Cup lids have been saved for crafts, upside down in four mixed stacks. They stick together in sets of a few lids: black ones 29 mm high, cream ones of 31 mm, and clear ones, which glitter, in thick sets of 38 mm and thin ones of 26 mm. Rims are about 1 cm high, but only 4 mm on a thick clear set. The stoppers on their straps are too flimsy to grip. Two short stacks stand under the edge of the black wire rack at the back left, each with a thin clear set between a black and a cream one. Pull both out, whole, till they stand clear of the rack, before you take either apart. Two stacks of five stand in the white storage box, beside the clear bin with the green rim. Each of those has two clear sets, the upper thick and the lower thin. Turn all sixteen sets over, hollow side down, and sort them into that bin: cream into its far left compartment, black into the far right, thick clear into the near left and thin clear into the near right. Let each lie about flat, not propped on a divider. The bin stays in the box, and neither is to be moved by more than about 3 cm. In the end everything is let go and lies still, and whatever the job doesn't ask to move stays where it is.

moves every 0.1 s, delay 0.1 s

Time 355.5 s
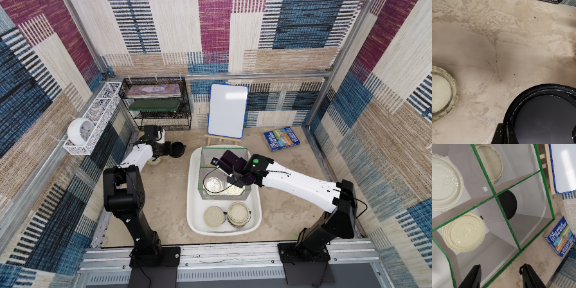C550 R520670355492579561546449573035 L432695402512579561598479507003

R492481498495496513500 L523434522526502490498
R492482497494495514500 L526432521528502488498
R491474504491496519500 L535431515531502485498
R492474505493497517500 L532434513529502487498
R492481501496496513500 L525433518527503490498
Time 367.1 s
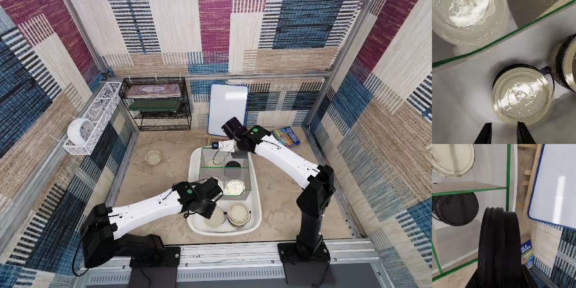C550 R524668382494582558503442582027 L485698327516596525589498454025

L492509494496499506500
L491509494496499506500
L491509494496499506500
L493507495497499505500
L495505496498499504500
L497502498
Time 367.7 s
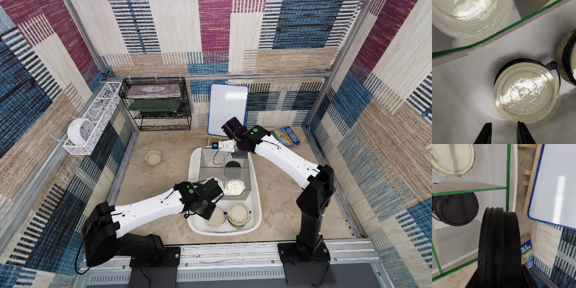C550 R524668382494582558503442582027 L483700325511597522589500454026

L498501500
hold
hold
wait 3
R499512501499501499490 L499499509504506497500
R498524502500502499490 L498500516508513494500
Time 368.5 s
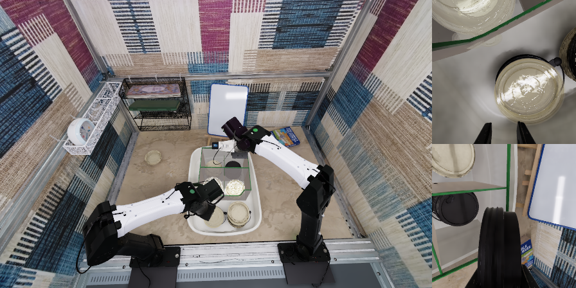C550 R524668382494582557503443582027 L483700325510597522589501453026

R497536504500503498490 L500506517509515494500
R496538507502503498490 L504508515508514493500
R495525510504504500490 L510506511506512494500
R495521513505504501490 L511510510505509494500
R495520513504505501490 L511513508503506495500
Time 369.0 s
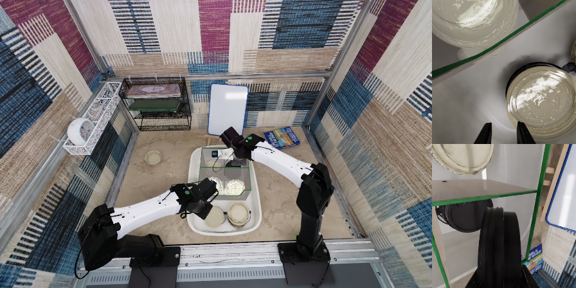C550 R524681381498583555500445583027 L481704330515595527583503445026

R496522511503505500490 L510516506502504496500
R497522510502504499490 L509515505501503496500
R498521508502504499490 L509511505501503496500
R498520508501504498490 L508508504501503496500
R499518507501504498490 L508508504501503496500
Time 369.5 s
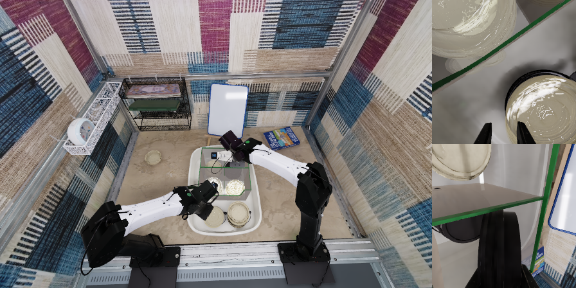C550 R523686382498582557502443582027 L482710332517594528582503442026

R498518507501503498490 L507509503500502497500
R499518506501503498490 L506510502500502497500
R500519506501503498490 L506510502500502497500
R500517506500503498490 L505507502500502497500
R500514506500503499490 L505503502500502497500
